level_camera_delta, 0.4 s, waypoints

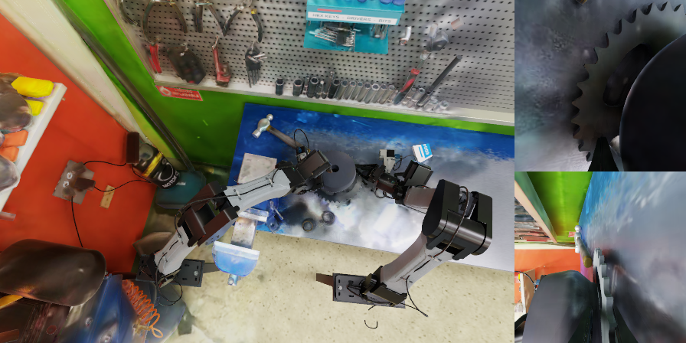R 306 859 312, -77 28 57, 28 96 -9, 18. L 159 866 264, 42 88 19, 89 -45 8, 0. Camera 890, -4 94 33, 100 4 0

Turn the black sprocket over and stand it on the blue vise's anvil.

R491479498502490497482 L481362508506495496500
